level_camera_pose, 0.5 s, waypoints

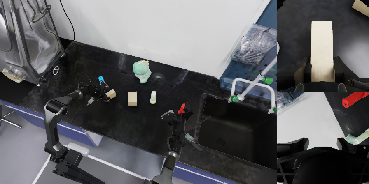R 238 866 441, 27 25 93, -57 82 -6, 71. L -238 1108 666, 40 86 31, 60 1 -80, 29. Camera 1154, 0 84 54, 100 0 0
R560717360527525593443582494071 L441777417540586531560501420029

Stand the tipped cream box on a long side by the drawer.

R560717360527525593443582494070 L441777417540586532560501420018
